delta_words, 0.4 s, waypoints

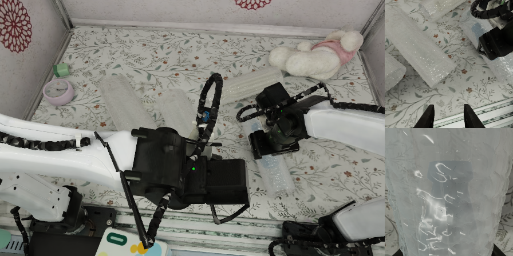R 206 655 332, -4 98 18, 98 0 20, 68. L 22 503 228, 24 78 58, 95 -5 -32, 35. Camera 692, 0 85 52, 100 0 0

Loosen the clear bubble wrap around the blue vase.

R right 11 up 7 near 2 tipaway 1 cw 12 close 5 L right 31 down 28 near 30 tipaway 2 ccw 2 tipright 2 open 1
